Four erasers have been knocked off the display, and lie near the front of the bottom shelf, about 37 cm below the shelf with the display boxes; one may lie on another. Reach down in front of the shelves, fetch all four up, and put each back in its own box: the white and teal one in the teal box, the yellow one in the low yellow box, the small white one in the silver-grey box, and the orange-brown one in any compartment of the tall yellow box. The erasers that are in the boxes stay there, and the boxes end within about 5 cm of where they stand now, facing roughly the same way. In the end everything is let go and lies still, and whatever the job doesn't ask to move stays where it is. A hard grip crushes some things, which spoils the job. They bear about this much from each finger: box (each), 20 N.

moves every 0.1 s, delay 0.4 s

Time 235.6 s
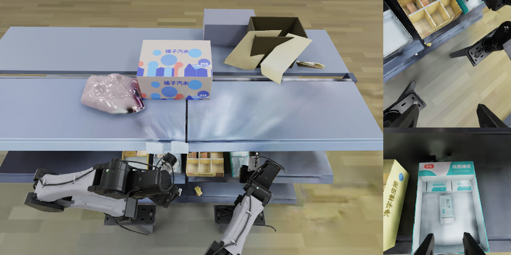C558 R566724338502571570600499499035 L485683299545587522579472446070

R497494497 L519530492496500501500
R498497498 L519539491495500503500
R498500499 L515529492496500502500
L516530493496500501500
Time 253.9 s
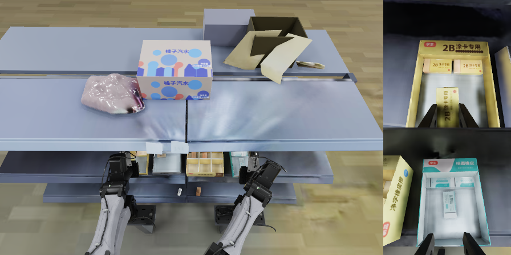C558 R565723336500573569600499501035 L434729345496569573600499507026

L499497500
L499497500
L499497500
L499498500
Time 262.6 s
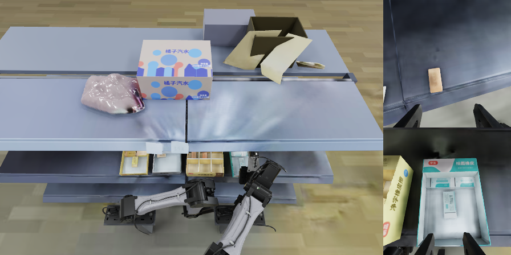C558 R565723336500573569600499501035 L518815330522574564597492475062

L482513515505493509500
L480513514504494509500
L477513513504494510500
L478513513504494510500
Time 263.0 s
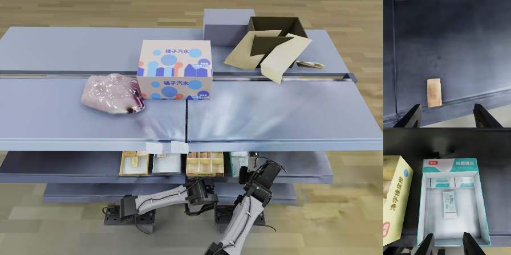C558 R565723336500573569600499501035 L520818336520571567598490481062

L479513513504494510500
L479511510504495510500
L478510508503496510500
L476509506503496511500
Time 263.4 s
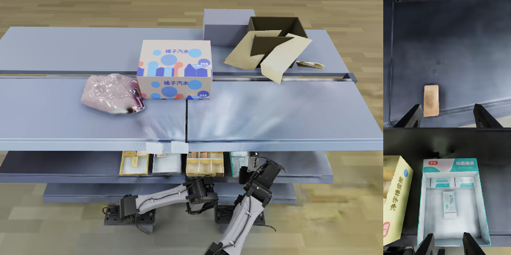C558 R565723336500573569600499501035 L521820339519570569598489484062

L477509506502496511500
L477508506502497511500
L477508505502497511500
L479507504502497510500
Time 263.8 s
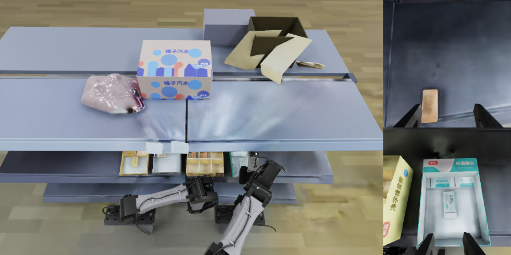C558 R565723336500573569600499501035 L521821340518569570598489486062

L484506502502499508500
L491503500501500505500
L496501500
hold
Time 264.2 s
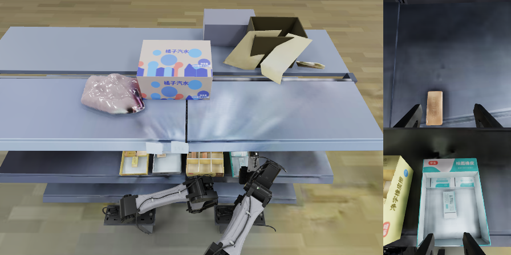C558 R565723336500573569600499501035 L519822341514569571599492488062

hold
hold
hold
hold
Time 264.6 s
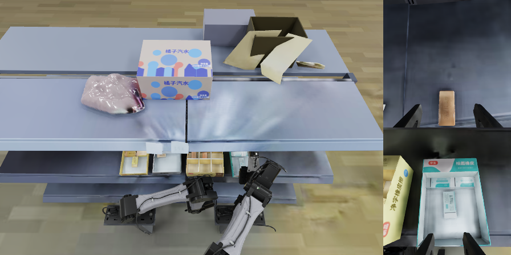C558 R565723336500573569600499501035 L516823341510569572599497489062

hold
hold
L501504502
L501508503
L500513504
